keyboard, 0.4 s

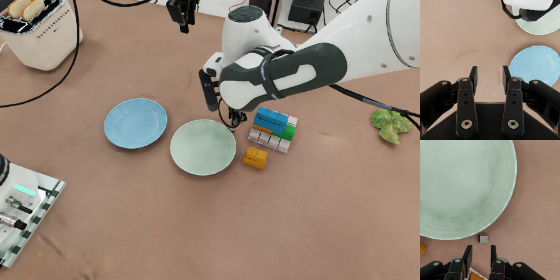R 75 658 507, 1 100 2, -23 -2 97, 27. L -56 415 626, 0 100 0, -40 0 -92, 37. Camera 719, 0 84 55, 100 0 0

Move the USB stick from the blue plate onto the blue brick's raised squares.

L> x1
